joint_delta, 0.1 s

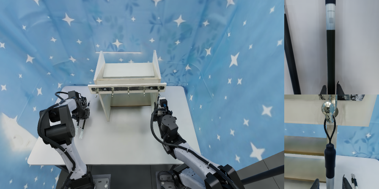R joints 24 58 20 36 19 0, 337 -140 231, 100 9 -4, 9 -100 1, 27. L joints 15 115 75 -37 4 15, 405 329 14, 25 1 -97, 0 -100 -1, 11. Camera -120 -27 849, 65 -4 -76, -5 -100 1

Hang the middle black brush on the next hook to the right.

R514437481458511505506 L501488495499503500489
